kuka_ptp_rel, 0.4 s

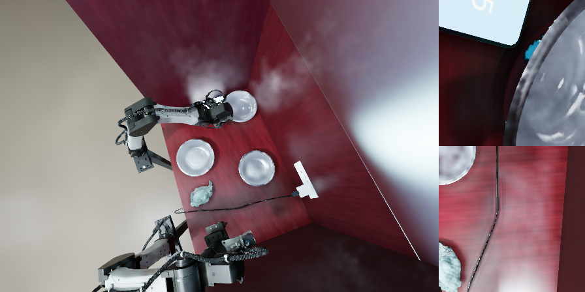R joints -12 78 99 -83 -6 -12, 282 -270 315, 49 1 -87, 4 -100 1, 94. L joints -6 115 74 -15 -12 -105, 489 217 52, 57 15 -81, 79 18 59, 51. Camera 309 -113 1025, 8 20 -98, 92 -38 0

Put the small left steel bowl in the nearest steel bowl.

L: PTP_REL {A1 -0.17, A2 1.51, A3 0.39, A4 0.91, A5 -0.01, A6 0.15}
L: GRIP(51.2)
